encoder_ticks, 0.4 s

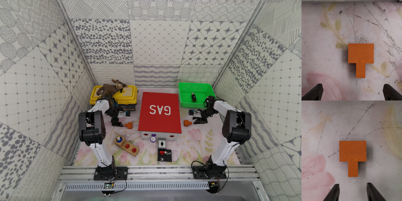R joints -8 108 75 -59 -25 -95, 340 -284 60, 3 42 -91, 100 -8 0, 40. L joints 7 107 75 -59 26 101, 338 270 67, 2 -45 -89, -100 6 -6, 84. Camera -132 80 886, 63 -2 -77, -1 -100 2
1955,3273,2901,1379,1766,968,40,2124,3262,2901,1373,2340,3197,84

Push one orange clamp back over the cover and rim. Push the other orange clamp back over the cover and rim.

1955,3273,2901,1379,1766,968,40,2122,3267,2894,1356,2318,3196,85
